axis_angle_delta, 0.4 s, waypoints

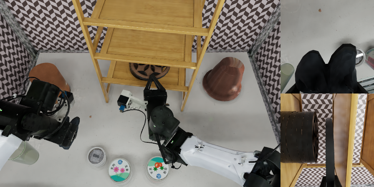R 379 -40 277, 100 7 3, -3 1 100, 9. L 225 245 206, 21 -6 -98, -31 -95 -1, 73. Camera 2 -8 830, 51 1 -86, 1 -100 -1

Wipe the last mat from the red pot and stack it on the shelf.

right position: 3.7 0.6 -1.0; rotation: 0.06 0.41 0.91 1.6; gripper: 0.0
left position: 4.3 2.2 -5.9; rotation: 0.05 0.43 0.90 10.0; gripper: 3.2
